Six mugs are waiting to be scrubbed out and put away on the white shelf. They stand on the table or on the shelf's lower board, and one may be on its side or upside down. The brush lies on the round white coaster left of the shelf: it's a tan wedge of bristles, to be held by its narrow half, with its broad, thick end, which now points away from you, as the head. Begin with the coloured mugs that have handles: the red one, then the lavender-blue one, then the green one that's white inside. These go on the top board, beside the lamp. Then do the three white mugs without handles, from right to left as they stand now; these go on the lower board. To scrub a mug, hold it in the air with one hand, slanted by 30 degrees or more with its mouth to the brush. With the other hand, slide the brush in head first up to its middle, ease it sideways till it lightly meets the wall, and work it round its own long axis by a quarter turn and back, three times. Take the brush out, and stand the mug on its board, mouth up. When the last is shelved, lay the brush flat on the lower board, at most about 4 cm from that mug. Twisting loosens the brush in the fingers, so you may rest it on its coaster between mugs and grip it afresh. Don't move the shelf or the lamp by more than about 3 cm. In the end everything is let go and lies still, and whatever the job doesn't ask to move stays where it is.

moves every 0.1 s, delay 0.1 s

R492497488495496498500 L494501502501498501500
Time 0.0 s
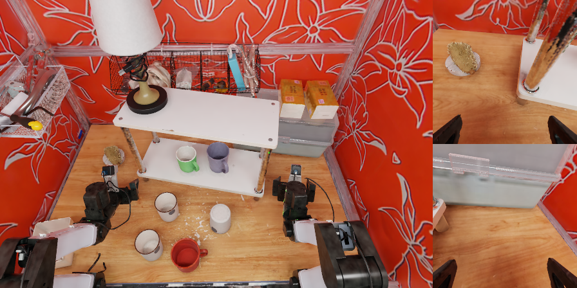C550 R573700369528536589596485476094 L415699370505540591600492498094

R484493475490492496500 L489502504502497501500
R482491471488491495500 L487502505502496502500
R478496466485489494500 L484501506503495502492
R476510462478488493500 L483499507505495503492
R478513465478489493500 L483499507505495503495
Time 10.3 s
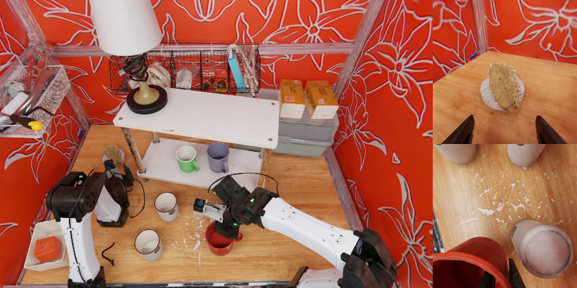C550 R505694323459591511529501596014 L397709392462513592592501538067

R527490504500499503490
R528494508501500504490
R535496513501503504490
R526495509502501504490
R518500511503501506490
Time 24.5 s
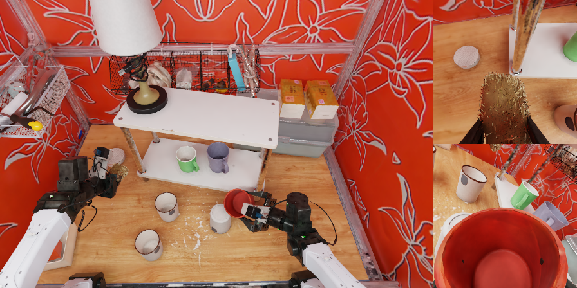C550 R519687339420528554532444577079 L418675357515568571597502477043

R491465520519513500490 L520452492510511500490
R490462519519514501490 L524454491509512499490
R485458518521514501490 L529451489509514498490
R491459518519513503490 L520454496512510498490
R491455519519515504490 L521455496511510498490
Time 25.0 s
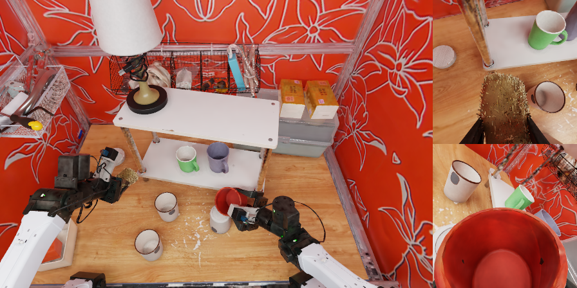C550 R513685340427527562533434567079 L429668348529572563592496462043

R490453517520516504490 L524456494510512497490
R484450514521516504490 L531451492510514496490
R484447514522517504490 L533451492510515494490
R486446514522519504490 L534455491508515494490
R488445513522520505490 L534457491507514493490
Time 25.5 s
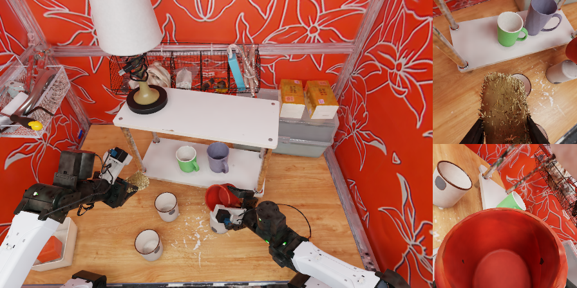C550 R505681341435523572534424555079 L440660339543574552583490445043

R489443511522521506490 L535457491507514492490
R490443510521522507490 L535456492507514491490
R492444508520521508490 L533457494508513491490
R498449509517518509490 L524462500509509492490
R501451507515516510490 L521465502510507492490
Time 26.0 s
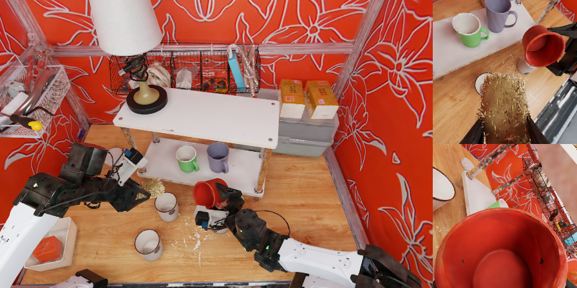C550 R497674341447515584535414537079 L453653331556575535570481431043

R501454506513515510490 L519466504510506491490
R497456502512513510490 L520465505511506491490
R497459502511511510490 L518465507511505491490
R500462502510510510490 L516466508512504491490
R501464502509509510490 L515467510512503491490
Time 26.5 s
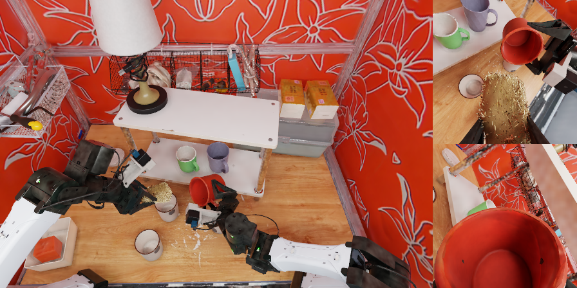C550 R495669341456509589537411527079 L458651326560575527563476427043

R500465501509508510490 L514469510512502491490
R499465501508507511490 L514468511513502492490
R499466500508507511490 L514469511513502492490
R499466500507506511490 L513468512513502491490
R500468500507505511490 L510470514513501491490
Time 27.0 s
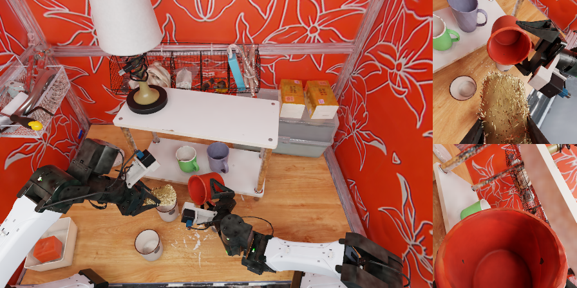C550 R493666341460506592537410522079 L461649324562575523560473424043

R502470501506505511490 L508471516513500492490
R502473501506504511490 L507471516514500492490
R502473500505503511490 L507471517514499492490
R501473500505503511490 L507472517515499492490
R501475500505502510490 L507472517515499492490
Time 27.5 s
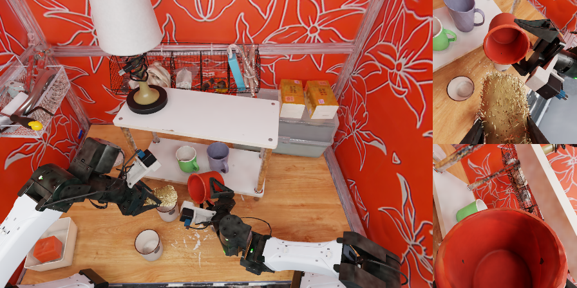C550 R493664342462503593539410519079 L462649324563575522559473424043

R501480500504502509490 L507474516514499492490
R502487500502501506490 L506477515513499493490
R501493499501500503490 L505482512510500495490
R500497499 L504487510508500496490
L503493508505500498490
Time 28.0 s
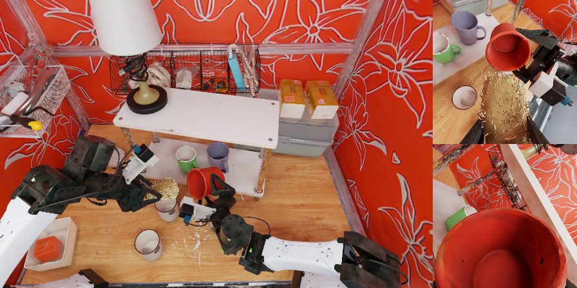C550 R494660342464498593546412515079 L463643326567568529558476422043

L502497505503500499490
L500500503
L500501502
L499502501
L499503500
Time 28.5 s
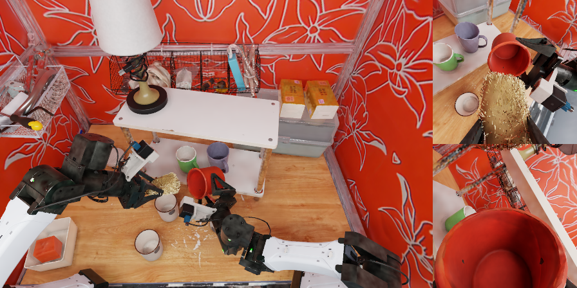C550 R494659342464497593546413515079 L464641328568566531557478421043

L499503500
R499502500 L499503500
R500502500 L499503500
R500502500 L499503500
R500502500 L499503500
L499503500
L499503499
L500503499
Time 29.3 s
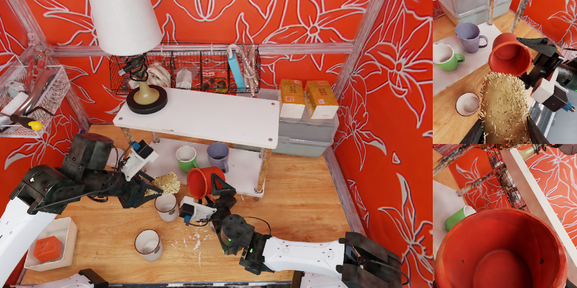C550 R494659342464497593546412515079 L464641328568566531558478421043

L500503499
hold
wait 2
L513507504
L526512508499501501490
L526511509
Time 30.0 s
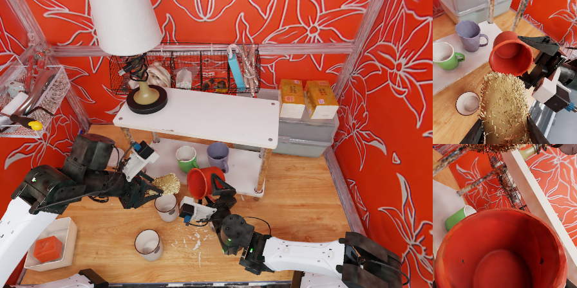C550 R494659342464498593546412515079 L466644328567568530557478421043

L529511516
L530510519501498498490
L533510521502498497490
L533511522502499497490
L528508522502498497490
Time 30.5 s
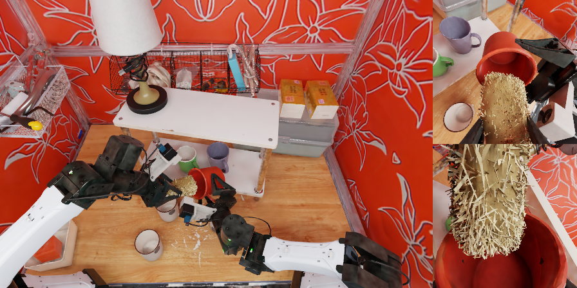C550 R494659342464498593546412515079 L477651333566570527556478420043

L527506521503498497490
L523506518502498497490
L521506516502498498490
L512508513502499498490
L505509510
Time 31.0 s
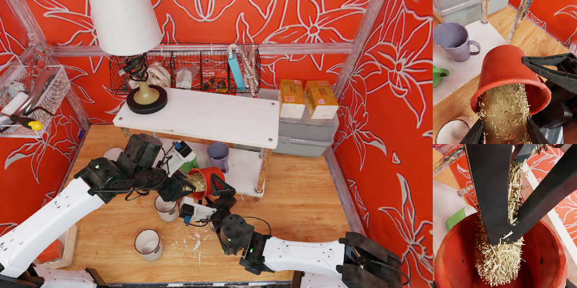C550 R494659342464498593545412516079 L484655338567569528556478420043

L500509507
L498508505
L495507505
L493505504
R501498500 L494504503483486493490
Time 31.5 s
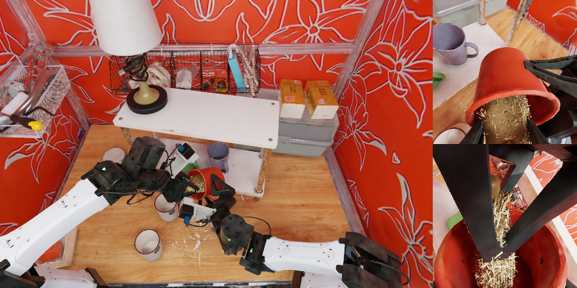C550 R493660341463499593545412516079 L485658339569567528554477419043

R501498500 L495504503466475486490
R501498500 L495504502450464479490
R501498501 L496505501440459476490
R501498501 L497506501434456475490
R501497501 L497506500432455474490
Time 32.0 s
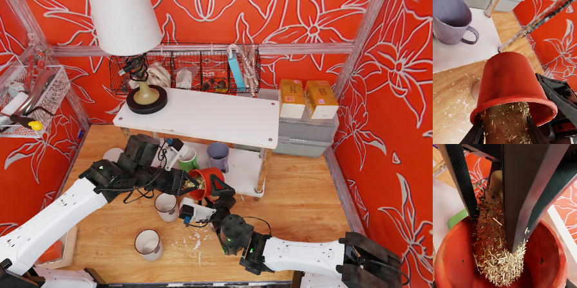C550 R493660341463499593544412516079 L485657339578559519562427472043

R501497501 L496506501430455474490
R501497501 L496505500429454474490
R501497501 L495506501440462479490
R501498501 L496507502453470485490
R501498501 L496508502486492500490
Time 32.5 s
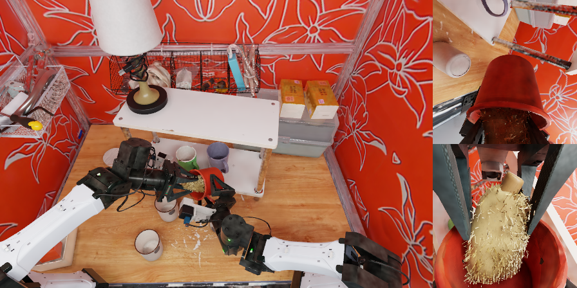C550 R493660341463498593545412516079 L485656339586548519536418544043

L496510501514510513490
L495511500536525523490
L494513501549532529490
R499503500 L493515501557536532490
R499504500 L491515502562538534490
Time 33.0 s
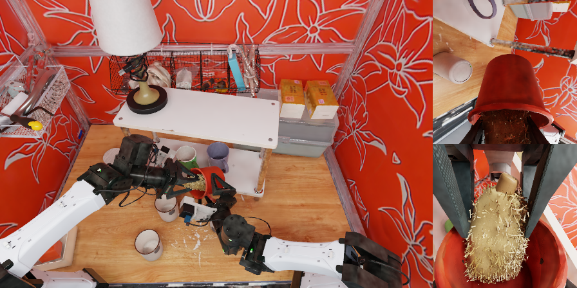C550 R494658341464496593547413515079 L486655338581555517557418491043

R499504500 L490515504564539535490
R499504500 L490514506565539536490
R498504500 L490513507553531530490
R499504500 L490511508541523525490
R498503500 L491508508508501509490
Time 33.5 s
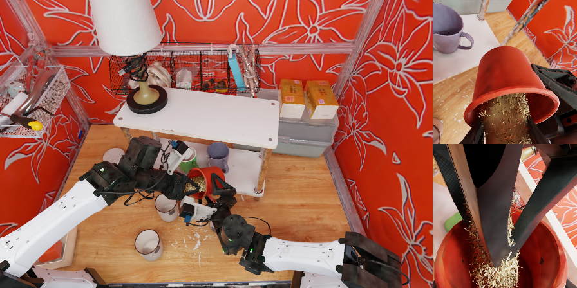C550 R494659342464497593547413515079 L486657338573564524557462427042

R499501499 L492506507480483497490
L493504505457469486490
L494504504444461480490
L496505502436458477490
L498507501432456475490
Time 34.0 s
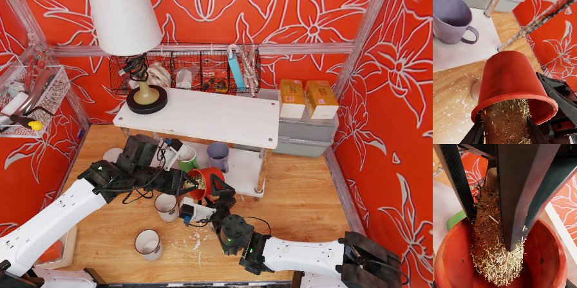C550 R493660341463498593545412516079 L485656339578559519562427472042

L498508501430455474490
R501497500 L497506501429454474490
R501495500 L496505501441462479490
R501495500 L496504503453470485490
R501496500 L496506502486492499490
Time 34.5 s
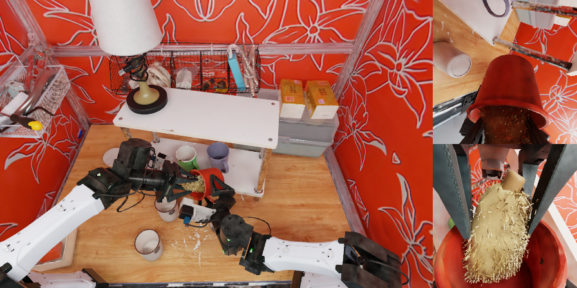C550 R493660341463499593544412517079 L485656339585548519536418545042

R501496500 L496508501514511512490
R501496500 L495509500537525522490
R501497500 L495510501550533528490
L494512501558537532490
L492513504563538534490
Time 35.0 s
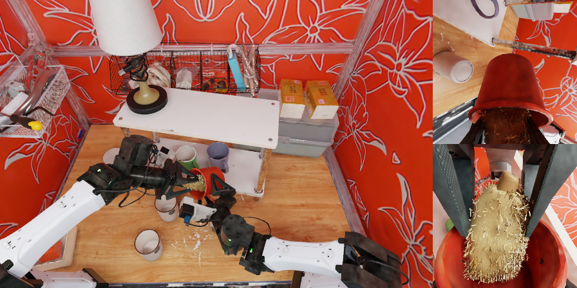C550 R494659341464497593546413515079 L486656338582555517555417501042

L491513505565539535490
L491513505565540535490
L491511506553532530490
L490509508541523524490
L491505508526513516490
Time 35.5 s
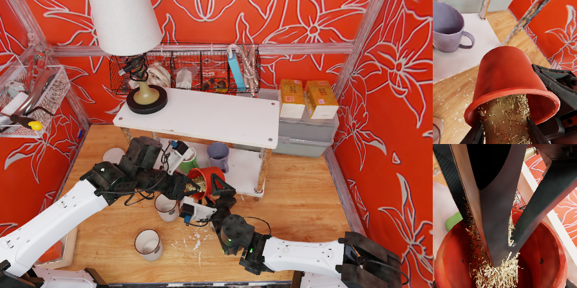C550 R494659342464497593546413515079 L486658338573564524557462428042

L491504507515506511490
L491503507508501508490
L492503506505499506490
L492502506504497505490
L492502507503496505490
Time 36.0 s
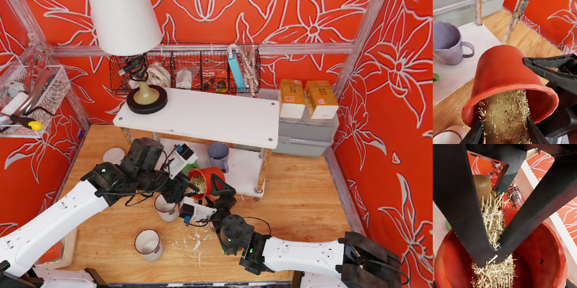C550 R494660342464498593545412516079 L485658338571565525552474419042

L493502507502496504490
L493501507502496504490
L494501506501496503490
L495502506501496502490
R500498500 L496503505501497502490
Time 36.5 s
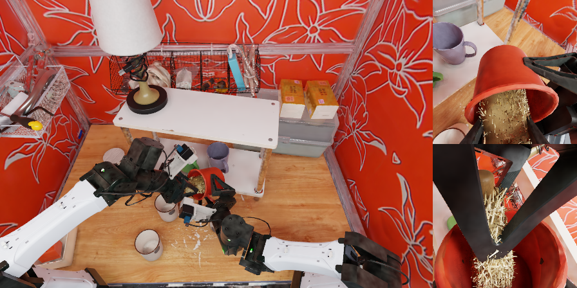C550 R493660341464498593545412516079 L485658338570567527554476419042

R500498500 L496502505501497502490
R500497500 L497502505501497502490
R500497500 L497502505500497501490
R500497500 L497502505
R500497500 L497502505
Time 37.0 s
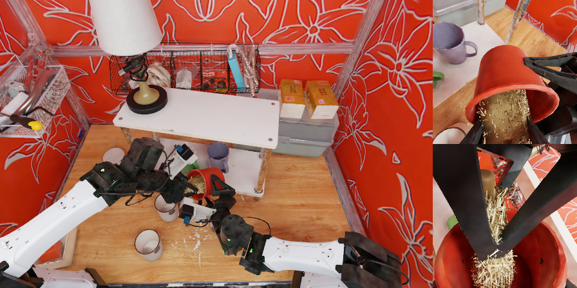C550 R493660341464499593545412516079 L484658338569567527554477419042

R500497500 L497502504
R500497500 L497502504
R500497500 L497502504
R500497500 L497502504
R500498500 L497502504
R500498500 L497502504483486493490
R500498500 L498502503466475486490
R500498500 L498502503450465479490
R501498501 L499504501440460474490
R502498501 L500506499433458471490
R503498501 L501508499430457470490
